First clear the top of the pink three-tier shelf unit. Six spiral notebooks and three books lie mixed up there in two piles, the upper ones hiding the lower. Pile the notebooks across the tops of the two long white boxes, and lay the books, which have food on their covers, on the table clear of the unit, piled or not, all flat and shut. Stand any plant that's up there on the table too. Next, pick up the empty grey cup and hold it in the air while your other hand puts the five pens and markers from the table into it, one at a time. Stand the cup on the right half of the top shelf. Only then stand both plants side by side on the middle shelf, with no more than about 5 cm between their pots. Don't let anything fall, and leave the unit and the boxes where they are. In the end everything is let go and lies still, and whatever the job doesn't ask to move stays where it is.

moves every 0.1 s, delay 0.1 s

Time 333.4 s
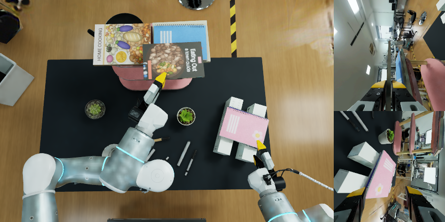C579 R595747256485562577488421560089e604622167 L499689318549504587500600496009e398706234

hold
L501498499
L501498500
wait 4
L497500502499500500492e499500500
L487502509497498500492e495502498
L472503518495496500492e491504496
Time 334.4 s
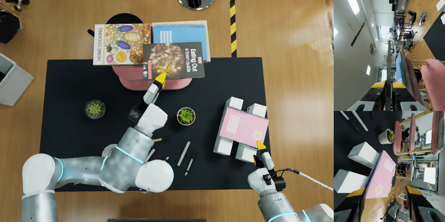C579 R595747256485562577488421560089e604622167 L498689318549504587500600495009e397706233

L456503527493493499492e485506493
L441502532492492498492e480507490
L430500534491492498492e475507487
L420497533491492497492e471506485
L414490529492492496492e468504483
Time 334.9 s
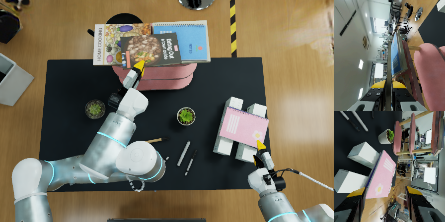C579 R595747256485562577488421560089e604622167 L476693331541518589498598481009e389708230

L410485524494493495492e466502482
L410478519496494495492e465500480
L412472513498495495492e466497480
L418466507500496496492e468494481
L427464502502496497492e472493482
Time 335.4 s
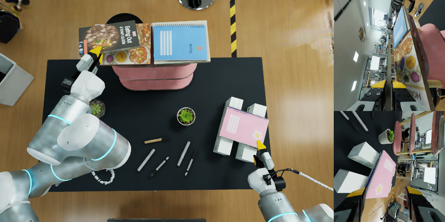C579 R595747256485562577488421560089e604622167 L436686341536525590503596472009e373707221

L439465499503497497492e476493484
L455472497503499498492e481495487
L470481497e488497491
L485490498e494499496
L496497499
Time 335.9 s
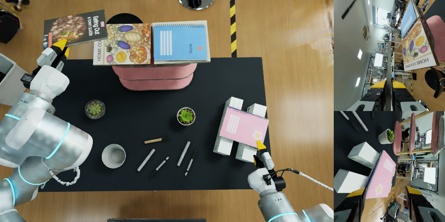C579 R595747256485562577488421560089e604622167 L417675341534522591506597475009e365705216

hold
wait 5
L497504502e499502499
L487514508501498499492e495508493
L472529516501496498492e489515485
L455552522500494498492e483523476
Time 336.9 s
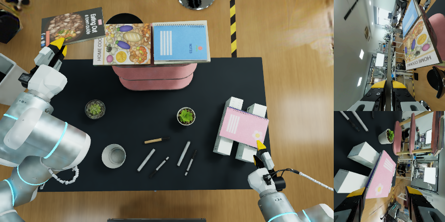C579 R595747256485562577488421560089e604622167 L415676342534519592507597478009e364707214

L441570525500493498492e480530468
L432590522499493499492e478536460
L426608516497493500492e478539454
L427622506496494501492e480541449
L433633495496496501492e483542444
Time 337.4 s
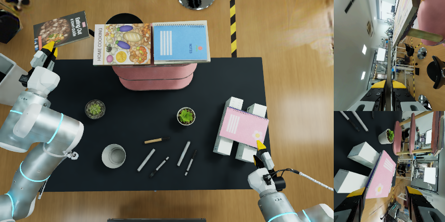C579 R595747256485562577488421560089e604622167 L391707353528513595510598483009e356721199

L456594491495497501492e490528462
L462600482494498502492e493526462
L473599479498502501492e495529457
L475633465494503501492e497534448
L476594471493500501492e498521465
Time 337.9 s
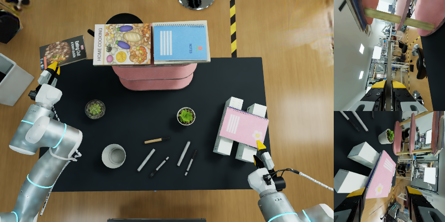C579 R595747256485562577488421560089e604622167 L375752349529515595508598482009e351735179

L485579470494501500492e499516469
L498569472497504501492e501516470
L499581466495503500492e502517470
L496560473495501500492e501511479
L497523488e500504490
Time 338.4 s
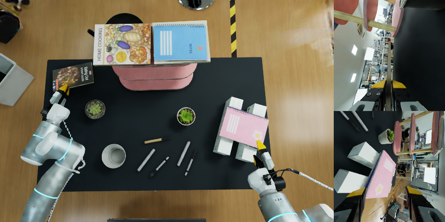C579 R595747256485562577488421560089e604622167 L371788335533522592506597475009e352744165

L500506497
L501502500
L502502500
L502502500
hold
hold
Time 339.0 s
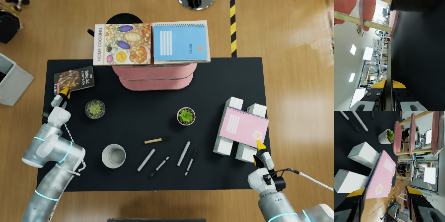C579 R595747256485562577488421560089e604622167 L371791334533523592507596474009e351744163

hold
L501500503494502505540
L502500506488503509540
L505494511486504513540
L513493513486505513540
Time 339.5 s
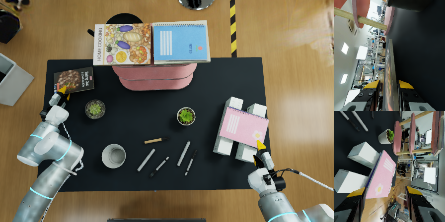C579 R595747256485562577488421560089e604622167 L369793334531535588500593463045e347734169

L516494513486506513537
L515495512486505513523
L510499502490504509508
L506500493494504506500
L500501486496502503500
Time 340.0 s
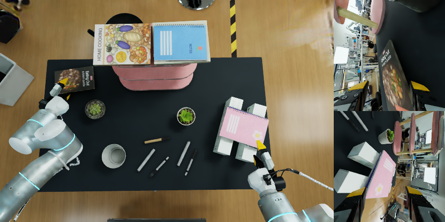C579 R595747256485562577488421560089e604622167 L371791337528557577482582445089e344705188

L497500485497501503500
L497500486497500502500
L494481482
L492460478
L495467486
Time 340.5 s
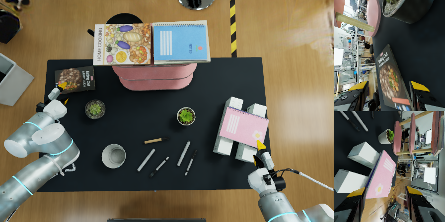C579 R595747256485562577488421560089e604622167 L370787330527562574479578442089e342696187

L499486494
L501499497
hold
hold
hold
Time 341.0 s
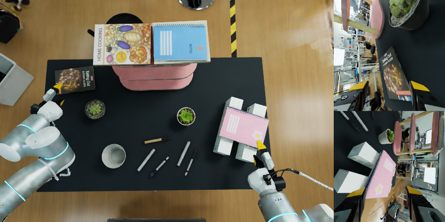C579 R595747256485562577488421560089e604622167 L369781327527562574479579442089e340690184

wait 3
L501496504501500500500e500501500
L503483516504501499500e502498503
L506463532507502499500e504494509
L508444547510502499500e507490515
L518421562514503498500e510487520
L529406568515506498500e513485524
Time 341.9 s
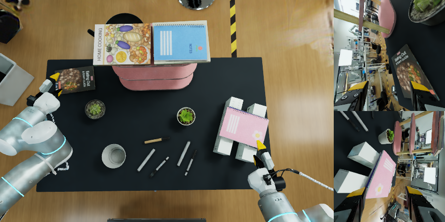C579 R595747256485562577488421560089e604622167 L372765340530553579480585451089e342687187

L538394569516507497500e516481527
L543391565515509500500e520480531
L560383562514511498500e523480533
L568386555512512500500e527479535
L575392547510512500500e531480536
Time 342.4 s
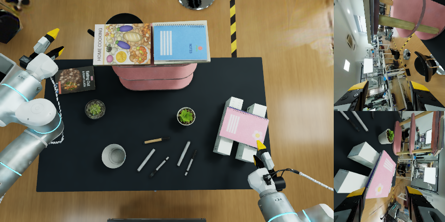C579 R595747256485562577488421560089e604622167 L395713369545532583479595475089e350678199

L582401539507513502500e535480537
L586415531503512503500e538481536
L583431526500509505500e540483535
L579448522497507506500e542485534
L573465520494504506500e544488533
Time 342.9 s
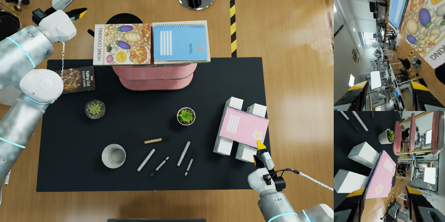C579 R595747256485562577488421560089e604622167 L435675384559533574471594482089e366668215

L562480519492501506500e545490530
L552494519490498506500e545493528
L541507518488494506500e545495525
L531516518487491506500e544498523
L522523517487490506500e542500520
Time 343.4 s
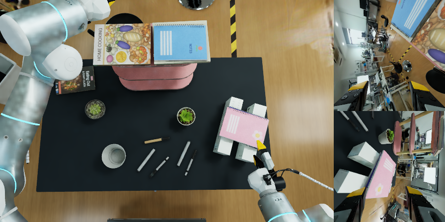C579 R595747256485562577488421560089e604622167 L460674391551554567461584462089e385664228

L513526515488488504500e540502518
L506529512488487503500e535503515
L501531509489488504500e532503512
L498528507491489503500e528504510
L497524505492490502500e523504508
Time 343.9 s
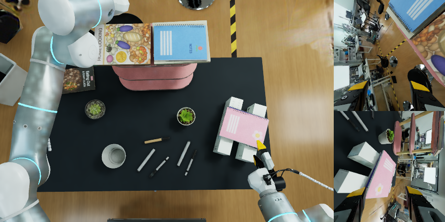C579 R595747256485562577488421560089e604622167 L462689396532572562466570437089e401664234

L497519503494492501500e517504506
L500510502497495500500e511503504
L500505501e505501502
L500502501
L499502501
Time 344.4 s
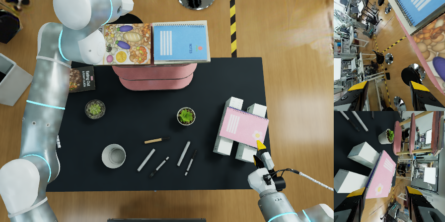C579 R595747256485562577488421560089e604622167 L461695396525576560471565429089e407665236

hold
hold
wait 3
L500506497
L500511494
L500514492
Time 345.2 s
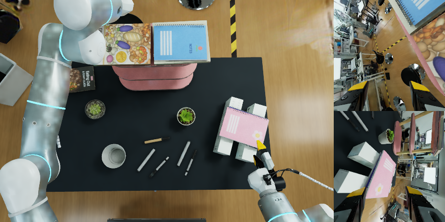C579 R595747256485562577488421560089e604622167 L461697396525576560472565429089e406665236

L499515491
L499515491
L499511493
L499506491
L499502487
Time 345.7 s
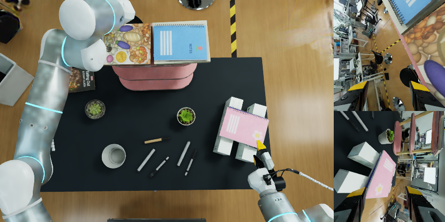C579 R595747256485562577488421560089e604622167 L462703393524576560472564429089e401666235

L498501484
L497501484
L498503483
L499504485
L499504485
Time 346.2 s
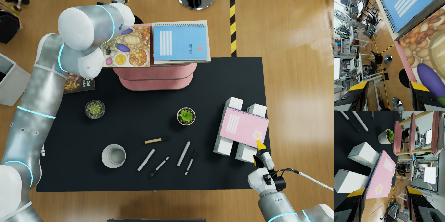C579 R595747256485562577488421560089e604622167 L461702386525576560472565429088e394664232

L499505483
L500506481
L500507481
L500507481
L500508482
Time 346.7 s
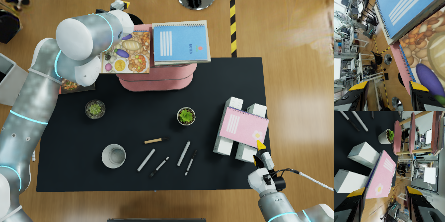C579 R595747256485562577488421560089e604622167 L461702381525575561473566430088e388662229

L500500500500500500500
L500500500
hold
L502500498
hold
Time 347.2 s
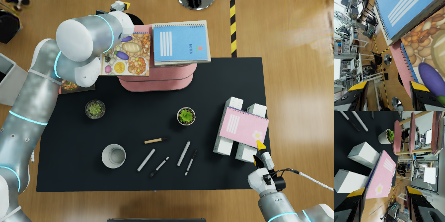C579 R595747256485562577488421560089e604622167 L461702379525576561473566430089e387662228

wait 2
L499502499
L500503499
L500505500
L500503500
L500503498
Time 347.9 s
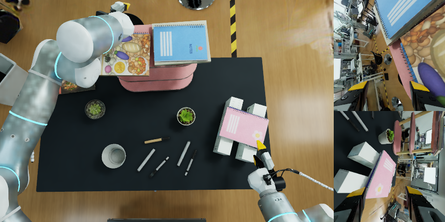C579 R595747256485562577488421560089e604622167 L461702379525575561473566430089e387662228

L501502496
L501502495
L501503494
L501503495
L501503495
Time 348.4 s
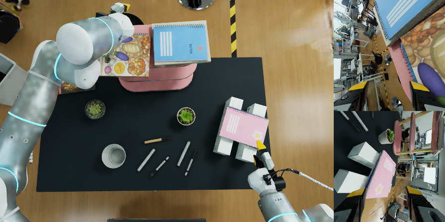C579 R595747256485562577488421560089e604622167 L461702378525575561473566430088e386662228

L501503495
L501503494
L501503494
L500504495
L500504495
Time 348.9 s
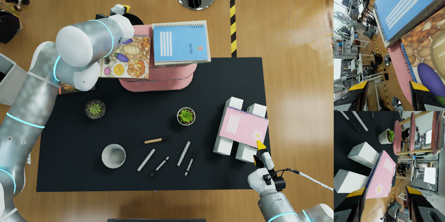C579 R595747256485562577488421560089e604622167 L462702377525575561473566430088e385661227

L500504494
L501504494
L501504494
L501504494
L501504494
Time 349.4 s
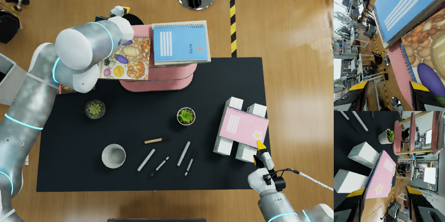C579 R595747256485562577488421560089e604622167 L461702375525575561473566430088e383661226

L501504494
L501505494
L501505494
L501505494
L501505496
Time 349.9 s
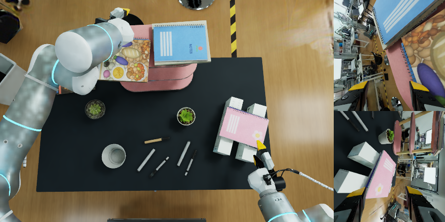C579 R595747256485562577488421560089e604622167 L462702373525575561473566430088e382660225

L501505497
L501505498
L501505498
L501505498
L500505498
L500505498
L501505498
L497486494501500499500
L493466491502500499500
L483458479507502497500
L475458469511503494500
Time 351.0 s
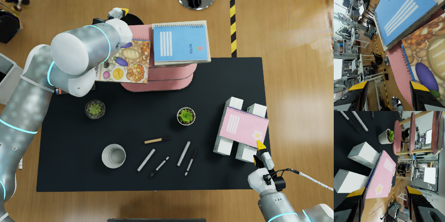C579 R595747256485562577488421560089e604622167 L461695370527573563473568432089e378659221

L466468460511503494500
L464473459510502495500
L465473458510503495500
L467472458511503494500
L466472459511503494500
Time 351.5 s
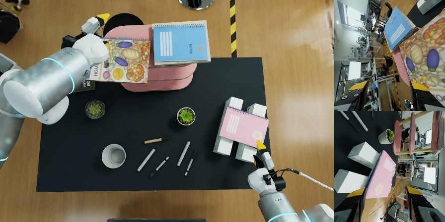C579 R595747256485562577488421560089e604622167 L449678353538556574478583448089e357662204

L467473458510503495500
L477484473506501496500
L488495488
L498501497
hold
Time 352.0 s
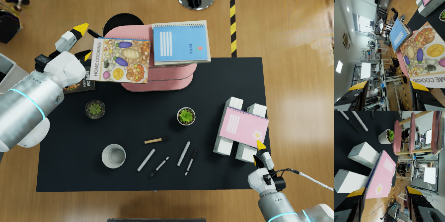C579 R595747256485562577488421560089e604622167 L439670341543545578482589459089e345669190

hold
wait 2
L496504499e498504498
L487513496503502499500e492517490
L476527491506504498500e484535480
L466547484507505496500e480553470
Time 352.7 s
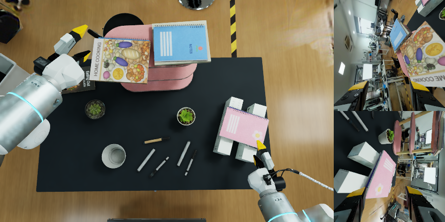C579 R595747256485562577488421560089e604622167 L437671340546541579481591464089e343674187

L464562477507504495500e481565462
L468573471506503494500e486571458
L477573466506502493500e492570458
L486569466504500493500e499564461
L494558470502500494500e503551468
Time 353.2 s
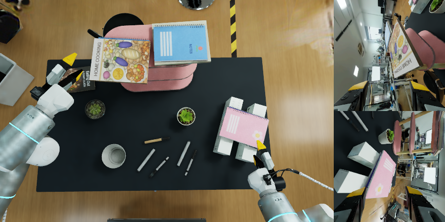C579 R595747256485562577488421560089e604622167 L423696329553523582487597481089e337703172

L498537480501500496500e503532479
L499519490e501513490
L500505497
hold
hold
